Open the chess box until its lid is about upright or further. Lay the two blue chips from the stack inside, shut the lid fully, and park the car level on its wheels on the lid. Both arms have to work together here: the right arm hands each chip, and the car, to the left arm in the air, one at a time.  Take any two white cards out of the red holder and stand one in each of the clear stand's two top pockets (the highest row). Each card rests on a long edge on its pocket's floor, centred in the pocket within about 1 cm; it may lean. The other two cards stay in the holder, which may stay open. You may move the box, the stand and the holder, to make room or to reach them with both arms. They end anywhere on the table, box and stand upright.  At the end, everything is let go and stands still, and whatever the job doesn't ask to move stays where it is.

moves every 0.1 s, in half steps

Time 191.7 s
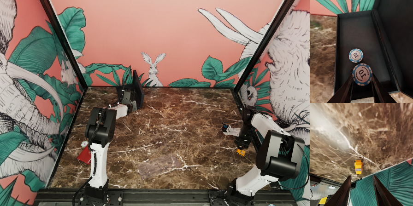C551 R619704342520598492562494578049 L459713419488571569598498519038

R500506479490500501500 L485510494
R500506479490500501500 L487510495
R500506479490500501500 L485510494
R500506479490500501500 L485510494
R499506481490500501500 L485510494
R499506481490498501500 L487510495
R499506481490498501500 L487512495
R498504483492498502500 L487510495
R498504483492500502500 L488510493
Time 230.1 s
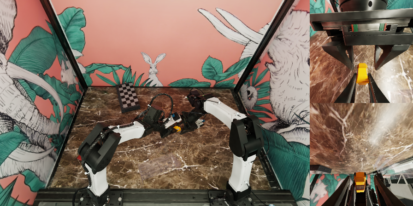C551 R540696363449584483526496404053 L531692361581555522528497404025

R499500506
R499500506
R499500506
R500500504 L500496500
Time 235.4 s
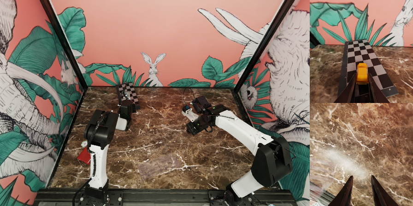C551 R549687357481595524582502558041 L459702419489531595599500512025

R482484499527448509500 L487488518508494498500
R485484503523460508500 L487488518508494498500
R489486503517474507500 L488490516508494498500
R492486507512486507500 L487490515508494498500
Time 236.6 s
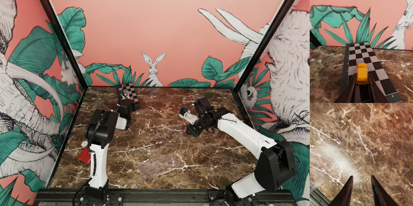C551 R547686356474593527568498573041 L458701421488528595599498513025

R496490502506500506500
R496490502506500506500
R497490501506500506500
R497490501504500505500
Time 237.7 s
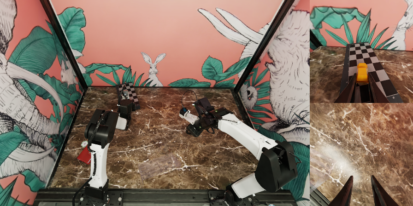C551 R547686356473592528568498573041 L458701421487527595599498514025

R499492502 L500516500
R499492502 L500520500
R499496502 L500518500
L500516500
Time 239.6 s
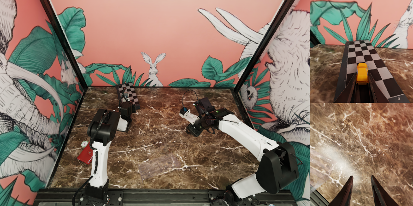C551 R547685357472591529568497573041 L458706422487526596599498514025

L499506497497500501527
L499504497497500501527
L500504496497500501517
L501504498
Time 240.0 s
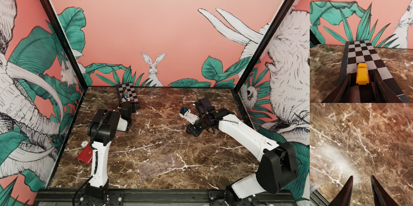C551 R547685357472591529568497573041 L458706422487526596599498514051

L499504497
L499504497
L499504497
L499504497
L499504497
L499504497
L499504497
L499504497
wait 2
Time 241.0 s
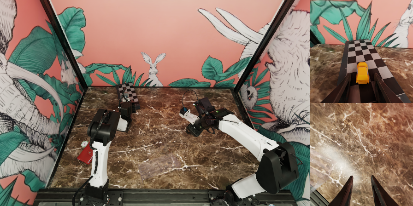C551 R547685357472591529568497573041 L458707421487526596599498514051

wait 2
L503494474
L507486451
L507480431498500499540
L508470429501500498540
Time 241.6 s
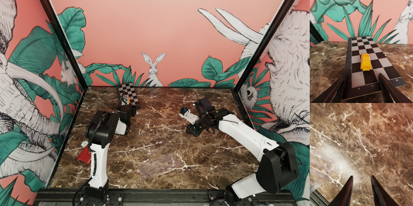C551 R547685357472591529568497573041 L457708413486530594599500515080

L498458430490506497522
L485444434481512496500
L485442453481512496500
L479446451477516496500
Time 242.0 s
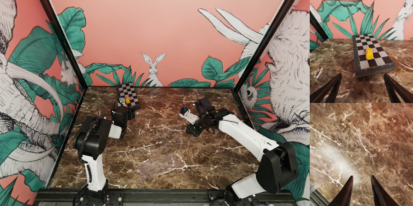C551 R547685357472591529568497573041 L453700403487537592599500513092

L478472442467520497500
L483494437463520500500
L480488434462522499500
L483488428459524500500
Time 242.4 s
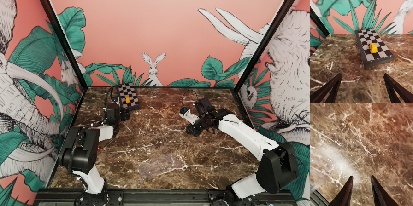C551 R547685357472591529568497573041 L447696394492551586600500509092

L485488434463524500500
L484480431463524500500
L484476431462528499500
L487472442466526499500
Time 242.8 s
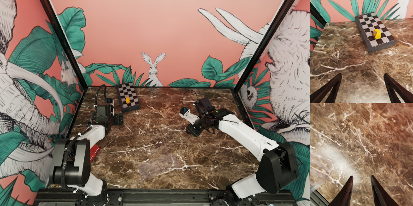C551 R547685357472591529568497573041 L440694384497567574600501502092

L484468438467526497500
L483474428463528497500
L489480434467526497500
L485480429469526501500
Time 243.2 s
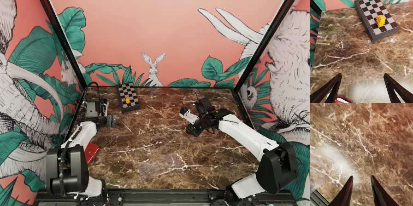C551 R547685357472591529568497573041 L434692375502579561600501495092

L484484422469526503500
L481482425470524504500
L475484426472524505500
L474488423472526505500
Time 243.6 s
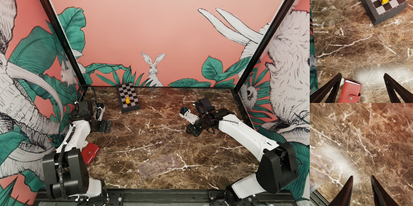C551 R547685357472591529568497573041 L429692366503588548599502489092

L474490423472526505500
L473490422472526505500
L473490422472526505500
L472490427472524505500
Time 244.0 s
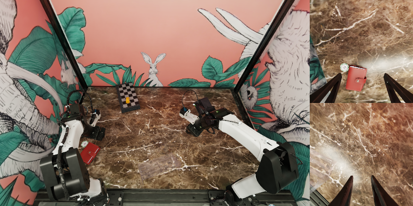C551 R547685357472591529568497573041 L422695353503595531598503481092

L469492425471524507500
L465494423468526507500
L464498425468524507500
L465502427468524507500
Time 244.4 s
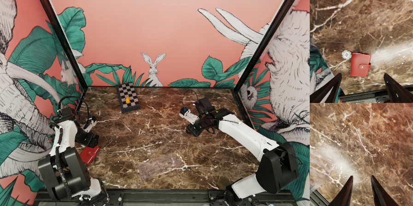C551 R547685357472591529568497573041 L416695343501598518597503474092

L470504435469522506500
L475502442474520506500
L479500451477518503500
L486496464483516502500
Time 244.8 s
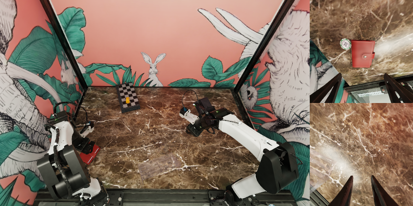C551 R547685357472591529568497573041 L410697335498600505594504467092

L493506475488512500500
L500510484492508498500
L504514489495506497500
L505518491496504495500
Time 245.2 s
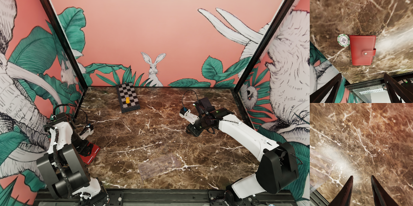C551 R547685357472591529568497573041 L409699332497600501593503464092

L504518493498504496500
L502518497
L502516497
L501510498
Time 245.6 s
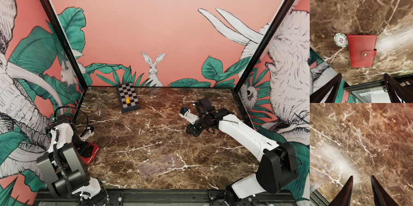C551 R547685357472591529568497573041 L409702332497600500593503464092

L503506499
L503502499
L505502498
L506502497
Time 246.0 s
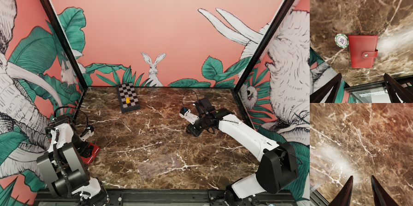C551 R547685357472591529568497573041 L409702332497600501593503464092

L507502495
L507500495
L507500495
L506500497
L506500497
L506500497
L506500497
L506500497
L505516496
L503532495
L502544497499504497500
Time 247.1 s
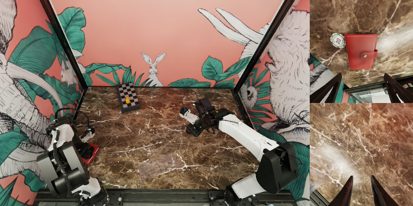C551 R547685357472591529568497573041 L409705331498600499593501463092

L497544501
L495528509
L494522510506502501500
L494520510506502501500
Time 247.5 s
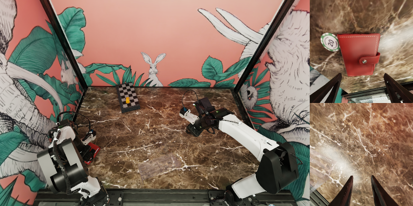C551 R547685357472591529568497573041 L409710331498600498592501461092

L499522506
L499522506
L499516506
L499516506
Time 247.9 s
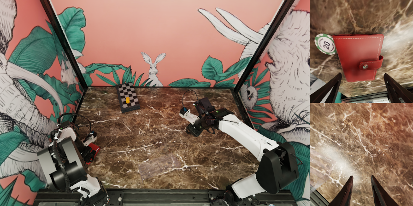C551 R547685357472591529568497573041 L409714331498600499592501461092

L500516504
L500518504
L500512504
L500506504
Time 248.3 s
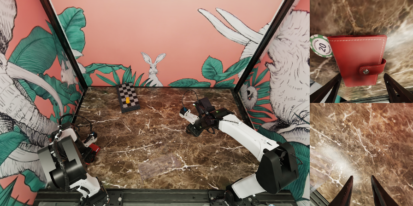C551 R547685357472591529568497573041 L409716331498600499592502461092

L500502504
hold
hold
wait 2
L502500501501498498493
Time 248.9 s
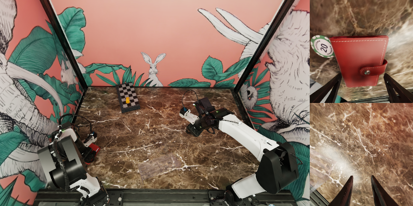C551 R547685357472591529568497573041 L409716331498600500592502461091

L502500501501498498493
L503500502501500498486
L503500502501500498486
L503500502501500498486
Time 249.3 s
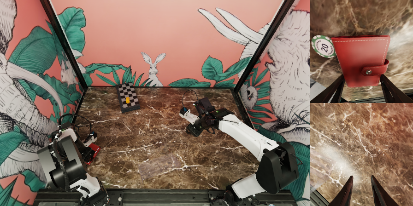C551 R547685357472591529568497573041 L408716331497600500592503461073

L504500500501500498486
L505500498499500497489
L505500498499500497490
L504500500499500497493
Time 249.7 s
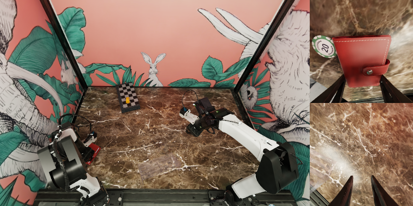C551 R547685357472591529568497573041 L408716331497600500592503461071

L504500500
L505500498
L504500500
L504500500
L504500500
L504500500
L504500500
L504500500
L504500500
L504500500
L504500500
L503500499
L503500499
L503500499
L505480498
L506460497
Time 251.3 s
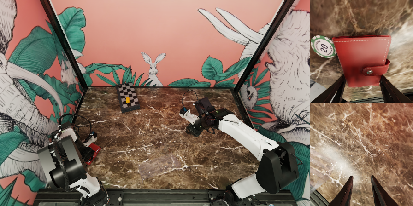C551 R547685357472592529568497573041 L409716331499600499592500461071

L519444504497502501490
L523432516
L545444530503504506490
L559460533503502506490
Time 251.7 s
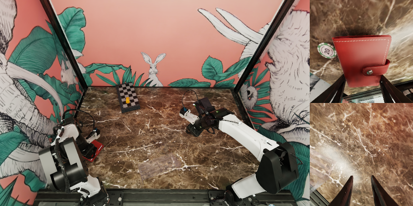C551 R547685357472592529568497573041 L415710333501600497590498457070

L565476535502500505490
L566480542503498506490
L565482548506494506490
L564484550506494506490
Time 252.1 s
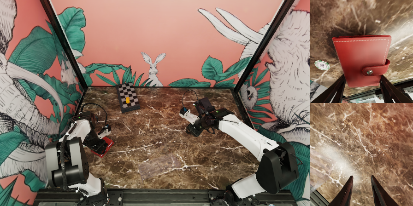C551 R547685357472592529568497573041 L427708338500600496588498452070

L564488550506494506490
L565488551506494506490
L563486552506494506490
L565486553507494504490
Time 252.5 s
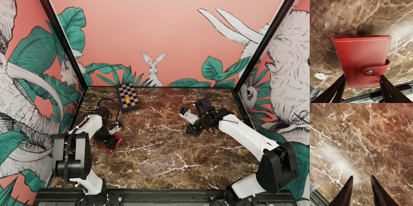C551 R547685357472592529568497573041 L440708345500600496586498449070

L566486554507494504490
L567488552507496504490
L570488551507496504490
L570488551507496504490
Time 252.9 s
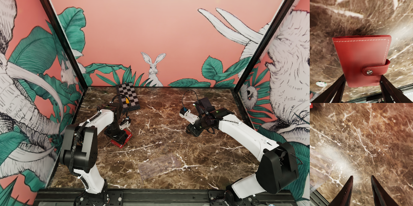C551 R547685357472592529568497573041 L453708352499600496585498447070

L568486550507496504490
L569488548507496504490
L572488548507498504490
L571490545507498504490
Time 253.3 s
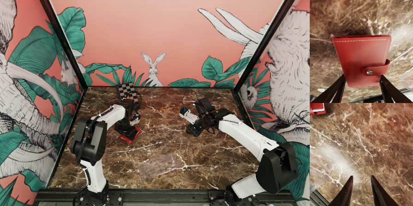C551 R547685357472592529568497573040 L466708359499600496583499444070

L573490546508498502490
L571490545506498501490
L569490544505498503490
L573490546505498503490
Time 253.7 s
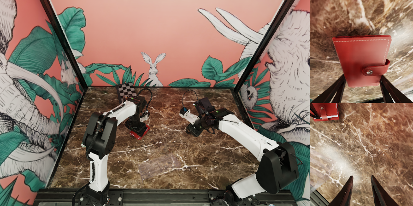C551 R547685357472592529568497573040 L478709365499600496582499442070

L574490544505498503490
L573490541505500503490
L571490540505500503490
L571490540505500503490
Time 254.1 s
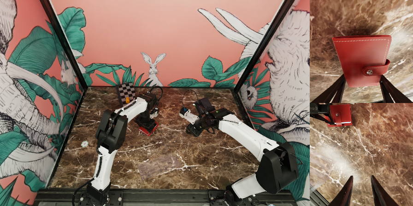C551 R547685357472592529568497573040 L492710372499600497580499440070

L571492538505500503490
L544490525504498505490
L535496520504498505490
L530498517502498504490
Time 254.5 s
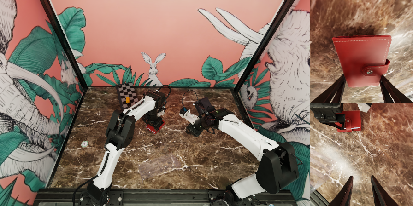C551 R547685357472592529568497573040 L501710376499600497579499439070

L535500524505498503490
L524498518505498503490
L513502510505498503490
L503506506505498503490
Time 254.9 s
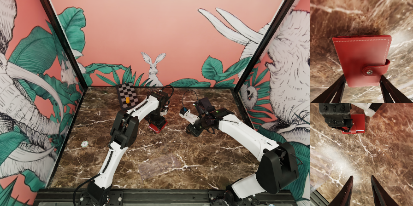C551 R547685357472592529568497573040 L504712377499600496579498438070

L501510510507496504490
L501516510507496504490
L501520510507498504490
L501522510508498502490
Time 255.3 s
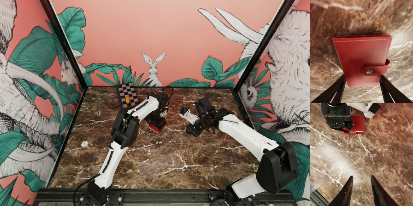C551 R547685357472592529568497573040 L504714377498600495579498439070

L502520513508498502490
L504518514509498500490
L504514514509498500490
L502514513508498502490
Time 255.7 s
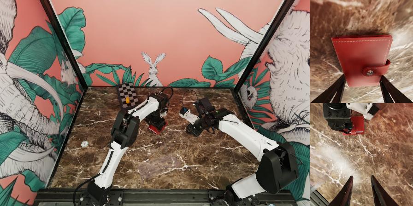C551 R547685357472592529568497573040 L504715377498600495579498439070

L503512511508498502490
L503512511508498502490
L503512511508498502490
L502512513508498502490
L502512513508498502490
L500510512508498502490
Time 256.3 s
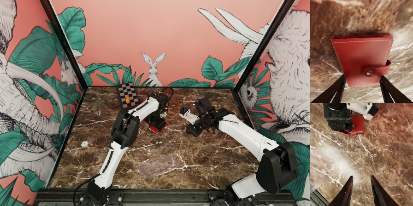C551 R547685357472592529568497573040 L504716377498600495579499439070

L502510513508500502490
L502508513508500502490
L500510512508500502490
L502510513508500502490
L500510512508500502490
L502510513508500502490
L500510512508500502490
L501502503502500501520
L500496496496500500520
L500494496496502500514
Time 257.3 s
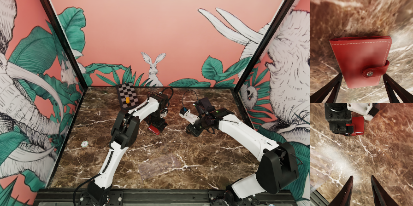C551 R547685357472592529568497573040 L504717376499600494579498439089

L499492497
L499490502
L499488506
L495460504
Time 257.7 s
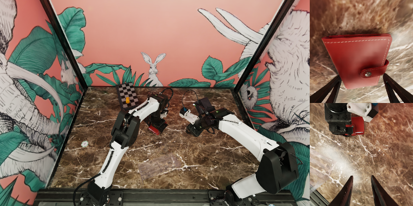C551 R547685357472592529568497573040 L505717375499600492579496439089

L493430501
L489416496506496497493
L484414491508490493493
L483424490515478486486
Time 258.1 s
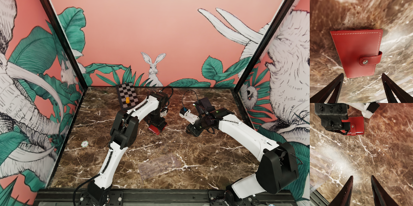C551 R547685357472592529568497573040 L504711374500600492580495440080

L488432498522466478486
L492442509527456472486
L501452526534452469486
L506456533535450467486
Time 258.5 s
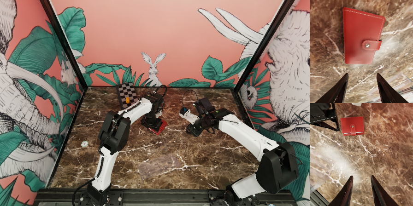C551 R547685357472592529568497573040 L500707369509600497589491456059

L508456534536450465486
L509454537539450464486
L508452539539448464486
L510452543540448463486
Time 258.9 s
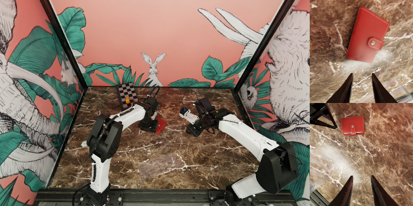C551 R547685357472592529568497573040 L499707366520598510595483475038

L511452545540448463486
L511452545540448463486
L510450547540448463486
L509450549538448462486
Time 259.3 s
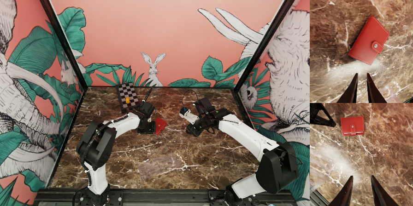C551 R547685357472592529568497573040 L498708365529593524596471496017

L511448550536448461488
R477512512501498503494 L513450551531448458491
R453524526504498505494 L511450550527450456494
R433536541505498507500 L511450550525450452500
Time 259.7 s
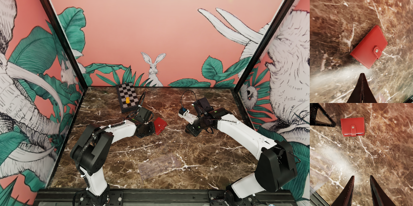C551 R544687358472591529568498574035 L498709366536586536589457515000

R420542549507496508500 L512448548523452451500
R418536555510498510500 L513448551522452448500
R417526561514498512500 L514446552521454447500
R415520565515500513500 L514446552522454446500
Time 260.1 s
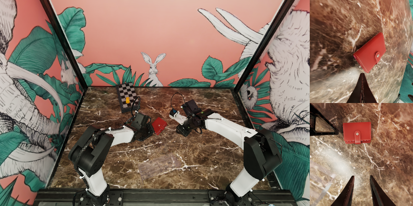C551 R533695363469591528565499576035 L498712366542579545575442532000

R414522566515500513500 L514446552522454446500
R419522562515500513500 L515446550521456447500
R427520555514500512500 L514448549520460452500
R438514548512500511500 L513452546519464458500
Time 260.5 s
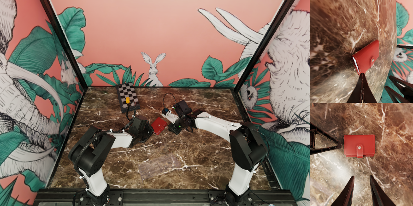C551 R523701369464588531564499577035 L499711368548569554554428544000

R455504539511500509500 L510458540517474470500
R460502535509500508500 L504462537516476477500
R463504529508500507500 L504462534516478479500
R463508529508500507500 L501468531515478481500
